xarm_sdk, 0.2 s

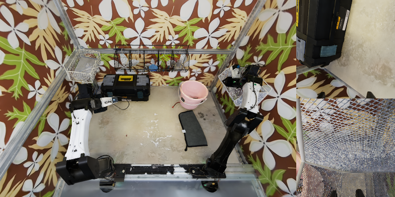R 536 -499 269, 74 10 -67, 2 -99 -12, 17. L 337 334 277, 64 -12 -76, -76 -21 -61, 45. Camera -116 65 882, 63 0 -78, 0 -100 0
right.set_servo_cartesian([536.0, -498.5, 268.8, -169.5, -47.2, -6.3])
right.set_gripper_position(156)
left.set_servo_cartesian([336.6, 334.2, 276.7, -141.2, -13.2, -84.9])
left.set_gripper_position(411)

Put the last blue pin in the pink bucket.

right.set_servo_cartesian([538.2, -480.1, 331.6, -173.2, -55.7, -6.3])
right.set_gripper_position(0)
left.set_servo_cartesian([336.6, 334.3, 276.7, -141.2, -13.1, -84.8])
left.set_gripper_position(409)
